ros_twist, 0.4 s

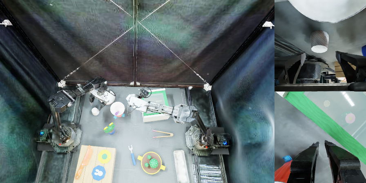R 213 -29 98, 23 -19 -95, -65 -76 -1, 9. L 210 279 70, -50 28 -82, -49 -87 0, 66. Camera -210 -10 1220, 43 -1 -90, 2 -100 2

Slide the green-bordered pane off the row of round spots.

right_twist: {linear: {x: 0.001, y: -0.011, z: -0.002}, angular: {x: 0.00, y: 0.00, z: 0.00}}
right_gripper: {position: 0.008}
left_twist: {linear: {x: 0.000, y: 0.000, z: 0.000}, angular: {x: 0.00, y: 0.00, z: 0.00}}
left_gripper: {position: 0.066}
